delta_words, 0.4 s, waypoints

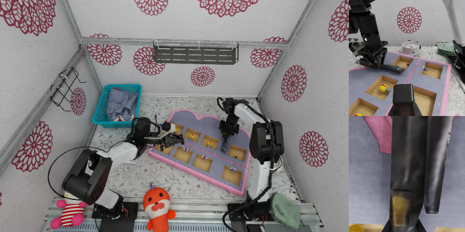R 305 811 524, -1 100 -5, 95 -1 -32, 22. L 34 667 409, 99 13 3, 3 -1 -100, 15. Camera 876, 1 77 64, 100 -1 0

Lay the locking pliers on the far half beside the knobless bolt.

R right 6 up 6 near 7 tipaway 3 cw 6 close 22 L right 0 close 15
